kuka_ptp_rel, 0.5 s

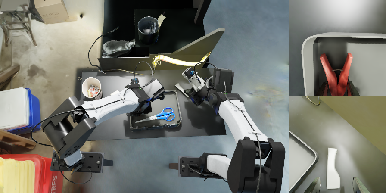R joints -1 81 39 -17 -25 -42, 320 -194 69, 47 42 -78, 72 -69 8, 47. L joints -49 105 65 -47 -7 -60, 229 25 23, 13 4 -99, 19 -98 -2, 29. Camera 0 -5 876, 32 0 -95, 5 -100 1

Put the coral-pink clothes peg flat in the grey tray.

R: GRIP(48.0)
L: PTP_REL {A1 0.06, A2 0.34, A3 0.58, A4 -0.62, A5 0.04, A6 0.54}
L: GRIP(43.8)
